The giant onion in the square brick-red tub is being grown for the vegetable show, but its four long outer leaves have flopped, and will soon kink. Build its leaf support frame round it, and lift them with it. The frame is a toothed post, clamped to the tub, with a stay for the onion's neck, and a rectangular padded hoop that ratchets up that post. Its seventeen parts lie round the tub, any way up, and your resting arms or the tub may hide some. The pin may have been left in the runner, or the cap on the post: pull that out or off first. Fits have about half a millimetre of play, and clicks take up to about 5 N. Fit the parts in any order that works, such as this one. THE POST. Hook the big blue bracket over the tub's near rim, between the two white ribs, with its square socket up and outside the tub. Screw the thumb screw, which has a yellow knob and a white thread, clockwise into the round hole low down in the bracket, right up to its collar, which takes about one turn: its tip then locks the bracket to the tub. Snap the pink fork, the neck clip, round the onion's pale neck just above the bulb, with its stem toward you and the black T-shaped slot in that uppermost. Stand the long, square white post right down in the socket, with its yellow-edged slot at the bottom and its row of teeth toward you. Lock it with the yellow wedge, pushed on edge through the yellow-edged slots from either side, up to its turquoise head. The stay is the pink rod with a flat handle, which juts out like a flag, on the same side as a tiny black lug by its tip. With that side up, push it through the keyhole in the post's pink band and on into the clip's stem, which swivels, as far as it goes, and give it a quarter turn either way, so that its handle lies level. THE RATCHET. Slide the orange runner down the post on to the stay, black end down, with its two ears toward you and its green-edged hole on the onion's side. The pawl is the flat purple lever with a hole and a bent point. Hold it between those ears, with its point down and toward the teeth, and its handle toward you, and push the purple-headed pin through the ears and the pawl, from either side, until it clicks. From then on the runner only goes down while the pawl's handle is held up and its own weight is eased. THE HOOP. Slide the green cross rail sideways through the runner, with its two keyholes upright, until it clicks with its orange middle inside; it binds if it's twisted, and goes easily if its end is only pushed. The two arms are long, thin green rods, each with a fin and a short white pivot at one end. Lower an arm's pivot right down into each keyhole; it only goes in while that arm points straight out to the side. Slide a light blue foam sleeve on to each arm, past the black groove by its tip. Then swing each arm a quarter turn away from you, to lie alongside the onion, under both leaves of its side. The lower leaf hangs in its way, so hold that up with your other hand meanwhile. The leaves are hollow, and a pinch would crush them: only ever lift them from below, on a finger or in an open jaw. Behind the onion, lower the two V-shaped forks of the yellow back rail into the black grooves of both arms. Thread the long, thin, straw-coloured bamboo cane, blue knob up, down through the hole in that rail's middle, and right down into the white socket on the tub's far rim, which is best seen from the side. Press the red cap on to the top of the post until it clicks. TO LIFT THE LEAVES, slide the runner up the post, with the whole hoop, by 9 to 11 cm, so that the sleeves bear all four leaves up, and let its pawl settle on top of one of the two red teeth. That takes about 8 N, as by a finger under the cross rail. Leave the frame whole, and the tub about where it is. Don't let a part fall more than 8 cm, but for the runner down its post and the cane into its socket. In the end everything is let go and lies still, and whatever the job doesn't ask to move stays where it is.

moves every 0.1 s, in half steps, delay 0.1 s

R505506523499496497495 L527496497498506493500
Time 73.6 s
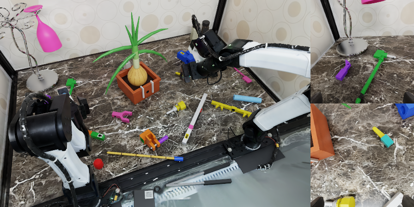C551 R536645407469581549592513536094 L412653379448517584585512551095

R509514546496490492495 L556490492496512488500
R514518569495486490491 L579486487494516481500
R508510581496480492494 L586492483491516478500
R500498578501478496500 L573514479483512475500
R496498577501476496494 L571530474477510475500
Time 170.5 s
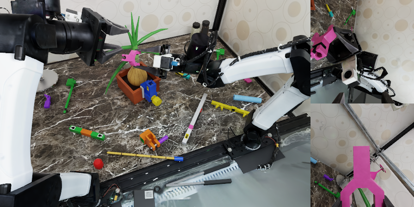C551 R486596378402480498516418555045 L481570359568544558536410526045

R536420489545498535490
R531428490538498530490
R528436493533500526490
R523442495528500523490
R520452496525500519490
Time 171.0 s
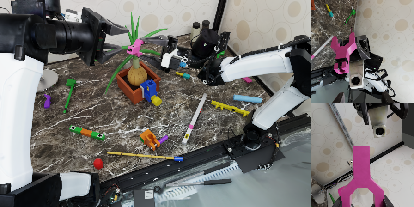C551 R489586377406467492528412538045 L481570359568544558536410526045

R518460498522500516490
R515472499515502512490
R515476501513502511490
R514476503513502511490
R514472503515502512490
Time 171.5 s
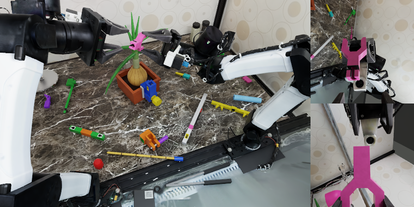C551 R490583376408463489532411531045 L481570359568544558536410526045

R511476504513502511490
R511482504510502508490
R509488503507500505490
R509490503
R509492503
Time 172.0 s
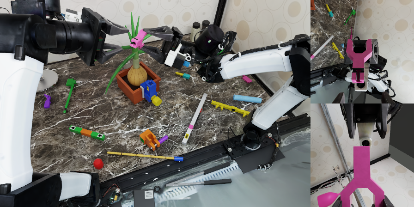C551 R491581376409461488535410527045 L481570359568544558536410526045

R509492505
R508494503
R504494501
R503496499
R503496499
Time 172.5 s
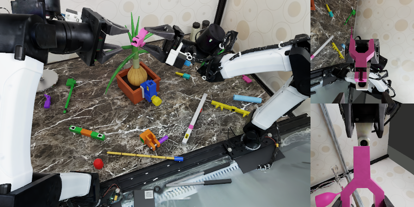C551 R491580377409460487536410526045 L481570359568544558536410526045

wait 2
L514510507501500498492
L525518513501502496492
L529520519503500497495
L521508524506496496500
L516496527508492496500
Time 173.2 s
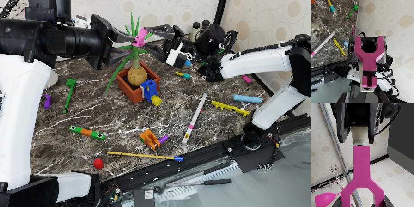C551 R491580377409460487536410526045 L485575360570546554537411527036

L510492525508492496500
L510492520508492496500
L507496522505492498500
L510498520505492498500
L510496520505494498500
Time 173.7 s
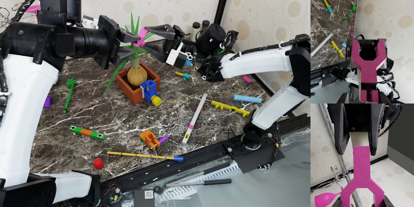C551 R492580377409460487536410526045 L488576363570544556536410526036

L508498520505494498500
L502496518503494499500
L501496515503494499500
L500496513503494499490
L500496513503494499490
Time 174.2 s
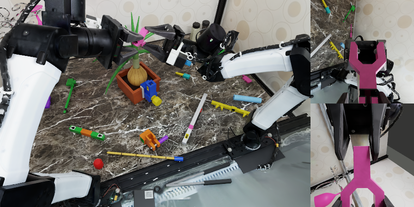C551 R492580377409460487536410526045 L489576364570544556536410525032

L500496511501494498495
L499498510
L500500506
L501500504
L499502502500500500473
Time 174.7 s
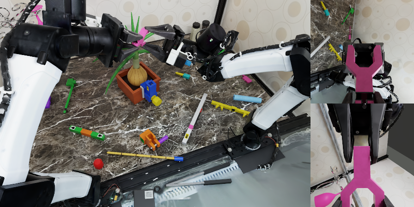C551 R492580377409460487536410526045 L489576365569543558535410525022

L500502500500500500473
L500502500500500500484
L500502500500500500483
L500502500500500500483
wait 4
R512482502503504510490 L496516499501496509490
R524462504507508517490 L492530499500492517490
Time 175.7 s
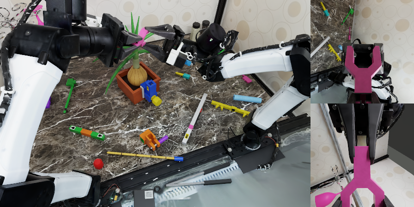C551 R492580377409460487536410525045 L489576365569542559535409524018

R524462504507508517514 L487552502500488530490
R521466505503508516514 L479576505498482542490
R537482511500506513512 L471600511497476552490
R553496506500504511500 L463612508491472556490
R577498504503502510500 L453624507487468561490
